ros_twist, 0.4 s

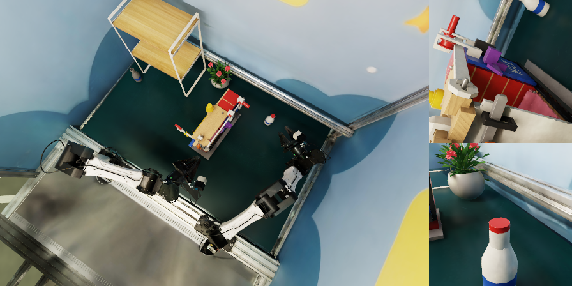R 580 -331 88, 42 91 -3, 91 -42 -1, 40. L 233 -67 181, 95 -23 -21, -29 -40 -87, 17. Camera 183 -180 1007, 18 11 -98, 53 -84 1

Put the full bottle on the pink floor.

right_twist: {linear: {x: 0.037, y: 0.078, z: 0.000}, angular: {x: 0.02, y: 0.00, z: -0.01}}
right_gripper: {position: 0.041}
left_twist: {linear: {x: 0.000, y: 0.000, z: 0.000}, angular: {x: 0.00, y: 0.00, z: 0.00}}
left_gripper: {position: 0.017}
